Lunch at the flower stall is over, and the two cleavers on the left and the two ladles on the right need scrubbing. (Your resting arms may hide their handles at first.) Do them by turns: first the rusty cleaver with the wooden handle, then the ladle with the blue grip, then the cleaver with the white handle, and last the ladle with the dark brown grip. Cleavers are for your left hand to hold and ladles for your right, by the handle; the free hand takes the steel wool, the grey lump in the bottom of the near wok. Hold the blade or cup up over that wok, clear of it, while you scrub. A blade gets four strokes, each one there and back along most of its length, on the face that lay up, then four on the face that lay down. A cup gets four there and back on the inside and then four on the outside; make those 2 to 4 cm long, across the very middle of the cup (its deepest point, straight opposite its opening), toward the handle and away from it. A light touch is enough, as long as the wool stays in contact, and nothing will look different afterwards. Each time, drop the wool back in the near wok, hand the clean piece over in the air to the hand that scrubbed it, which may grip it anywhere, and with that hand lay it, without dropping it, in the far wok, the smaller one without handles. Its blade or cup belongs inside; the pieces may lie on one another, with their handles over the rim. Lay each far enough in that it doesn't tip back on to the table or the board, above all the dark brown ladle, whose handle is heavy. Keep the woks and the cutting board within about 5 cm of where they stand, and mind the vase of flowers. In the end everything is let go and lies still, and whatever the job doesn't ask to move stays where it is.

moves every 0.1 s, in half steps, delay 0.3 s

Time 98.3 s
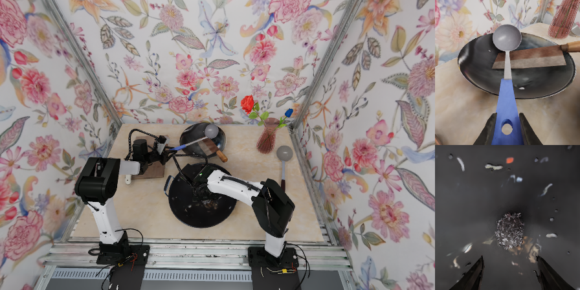C551 R487701338497598520599501512064 L443698402573532561565497424025

L504506503
L504504503
L504504503504500503519
L504504503503500501519
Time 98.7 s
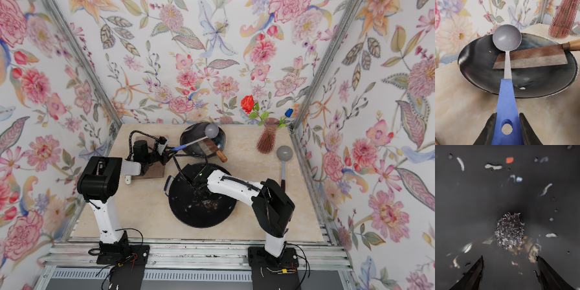C551 R487701338497598520599501512064 L443698403573530561565499424025

L504504503503500501516
L502508499
L501510497
L499508498
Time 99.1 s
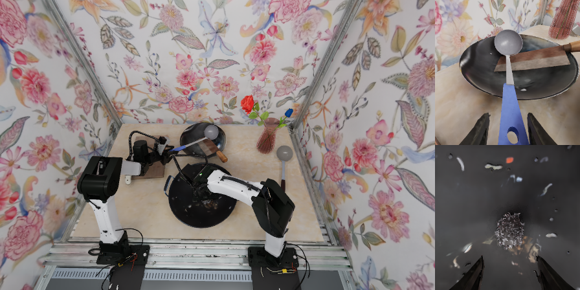C551 R487701338497598520599501512064 L443698403573529562565501424043

L492504490
L484500484
L469494469
L456478462
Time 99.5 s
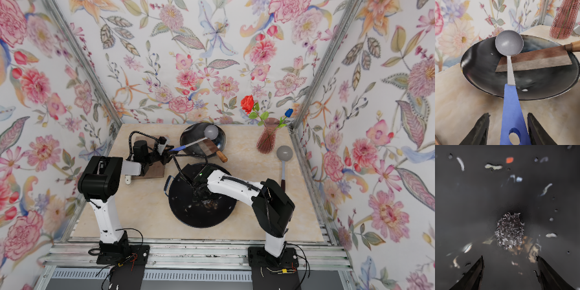C551 R487701338497598520599501512064 L443698403573529562565501424043

L444464456498494501500
L443454454498490501500
L444462449495484503500
L441476446489476504500
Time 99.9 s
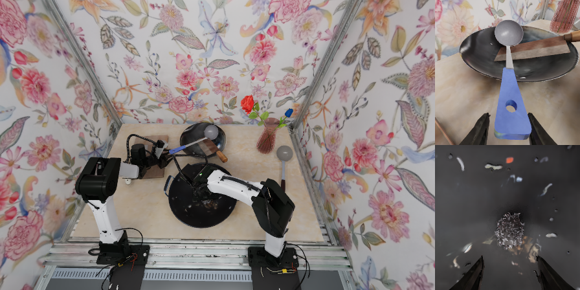C551 R487701338497598520599501512064 L437701398571532563567499426043

L433488445482468505500
L428494448478462505500
L423498451475456505500
L419504449472452504500
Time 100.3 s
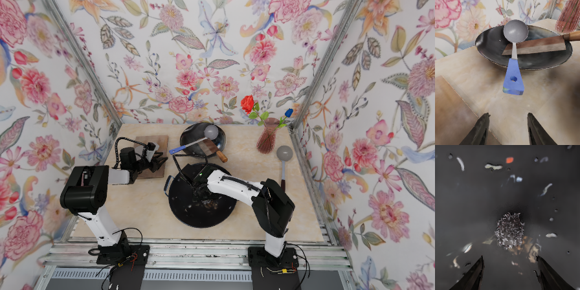C551 R487701338497598520599501512064 L428698390563536569574498433043

L420510446471448505507
L419514444469446506507
L418516442468446504506
L415518442468446504500
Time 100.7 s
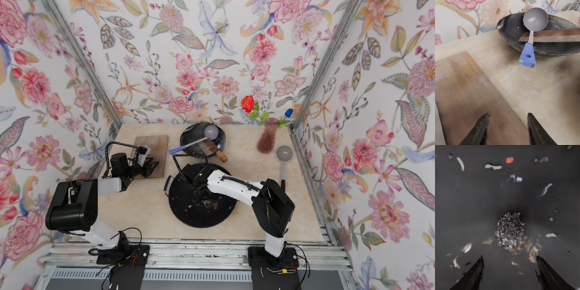C551 R487701338497598520599501512064 L418697383548544576585496448045

L414522440467444502500
L417524436467444502500
L424524437467448502500
L431522442471452502500
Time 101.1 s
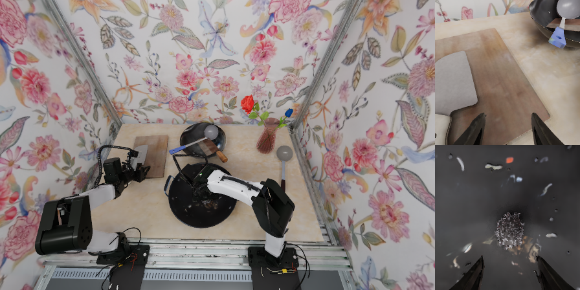C551 R487701338497598520599501512064 L407698376526555579596496471051

L448518451476462502500
L455516456480466502500
L461512462484470500500
L465506465487472501500
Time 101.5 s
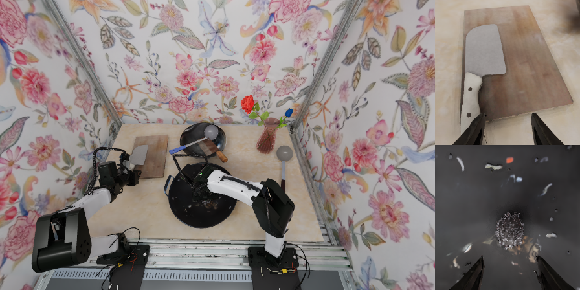C551 R487701338497598520599501512064 L397701369506565575600497494051

L469504469488476500500
L477500474493482499500
L479498478495484498500
L479496479495484498500
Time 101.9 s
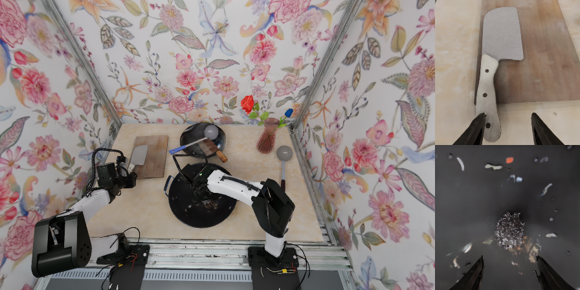C551 R487701338497598520599501512064 L392703364497571570600498506051

L479496479495482498500
L479496479493482499500
L482494485496486497500
L486490487499488498500
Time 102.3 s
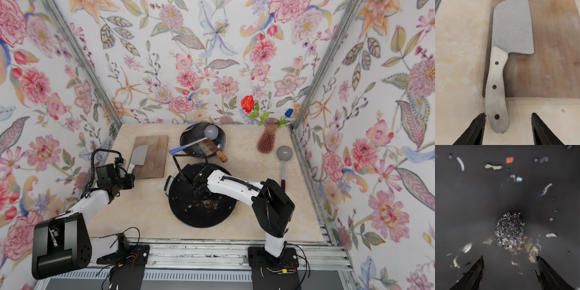C551 R487701338497598520599501512064 L389704362492573568599500512051

L489486492502490499500
L493486495502492499500
L494486494501494497500
L495488496
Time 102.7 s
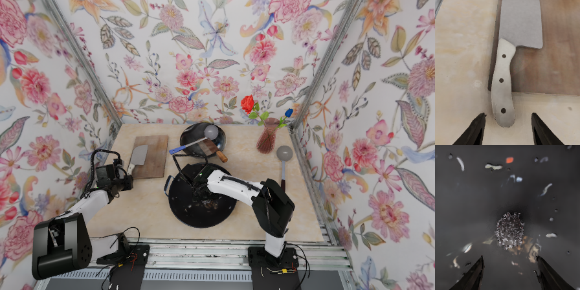C551 R487701338497598520599501512064 L388705361489575565599500516051

L495488496
L496490500
L497490504
L498492505
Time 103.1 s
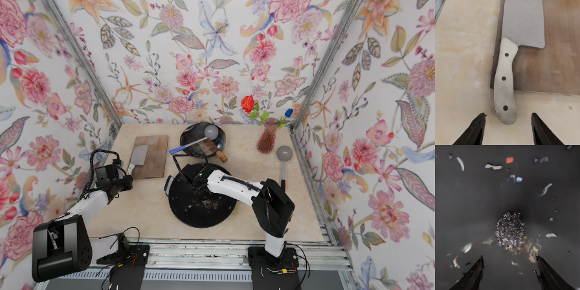C551 R487701338497598520599501512064 L387705360488575565598500518052

L498492505
L500496504
hold
hold
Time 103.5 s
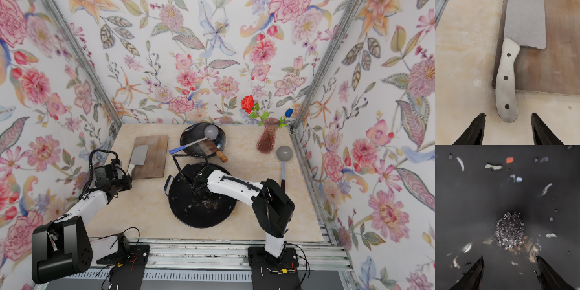C551 R487701338497598520599501512064 L387704360488575565598499519052

R498510505500504500500 L495518516
R499520510500508500500 L489538529499500503500
R500536516500512500500 L486548542
R498552522500514500500 L485546547
R497568524499512498500 L487524546507500505500
